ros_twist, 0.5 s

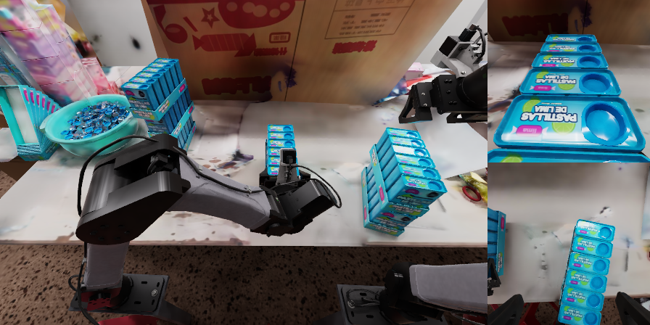R 277 -350 315, 49 0 -87, 0 -100 0, 92. L 295 -80 112, 97 1 -26, 1 -100 0, 81. Camera -81 -3 564, 67 5 -74, 5 -100 -3

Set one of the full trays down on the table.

right_twist: {linear: {x: 0.000, y: 0.000, z: 0.000}, angular: {x: 0.00, y: 0.00, z: 0.00}}
right_gripper: {position: 0.092}
left_twist: {linear: {x: 0.000, y: 0.001, z: 0.000}, angular: {x: 0.00, y: -0.01, z: -0.01}}
left_gripper: {position: 0.062}
